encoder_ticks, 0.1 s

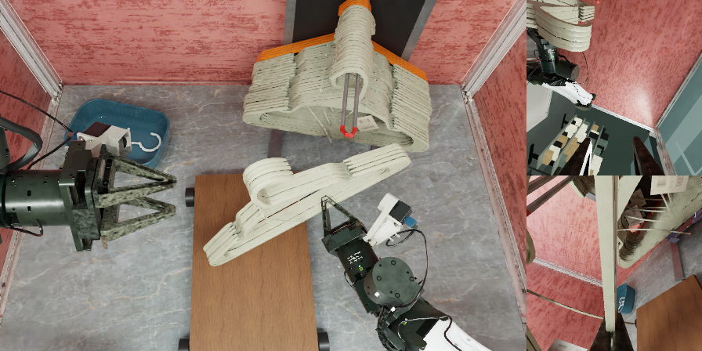R joints 43 57 21 35 21 65, 291 -114 242, 92 38 -2, 14 -40 -90, 5. L joints -10 76 116 -73 72 -79, 186 110 513, 9 -98 -17, 37 -13 92, 39. Camera 10 7 913, 45 -1 -89, -1 -100 1
2538,2696,2289,2449,2283,2788,5,1939,2917,3370,1220,2865,1155,39

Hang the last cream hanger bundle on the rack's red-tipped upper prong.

2595,2838,2319,2607,2489,2908,0,1959,2884,3302,1236,2823,1082,40
